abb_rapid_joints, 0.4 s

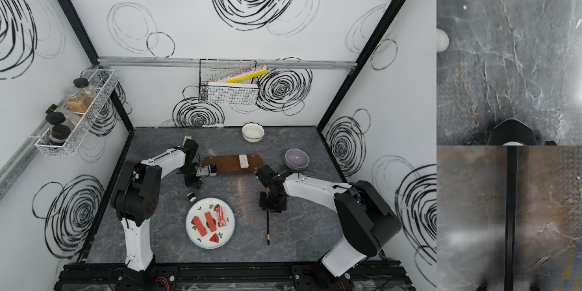R joints 29 99 55 -45 -1 39, 242 -162 13, 0 1 -100, -16 -99 -1, 31. L joints -17 117 79 -45 12 62, 368 149 21, 5 -25 -97, -99 -17 -1, 49. Camera -57 67 800, 64 -2 -77, -1 -100 1
T_ROB_R: MoveAbsJ [29.5,99.5,54.7,-45.1,-1.1,39.5], vmax, fine, tool0;
T_ROB_R: g_MoveTo 30.7;
T_ROB_L: MoveAbsJ [-17.1,117.0,79.4,-45.4,12.2,62.3], vmax, fine, tool0;
T_ROB_L: g_MoveTo 49.4;

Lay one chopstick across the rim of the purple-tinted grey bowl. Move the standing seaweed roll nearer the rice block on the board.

T_ROB_R: MoveAbsJ [29.5,100.0,55.1,-45.2,-0.7,39.4], vmax, fine, tool0;
T_ROB_R: g_MoveTo 0.0;
T_ROB_L: MoveAbsJ [-17.0,117.2,79.4,-45.9,12.3,62.9], vmax, fine, tool0;
T_ROB_L: g_MoveTo 22.6;
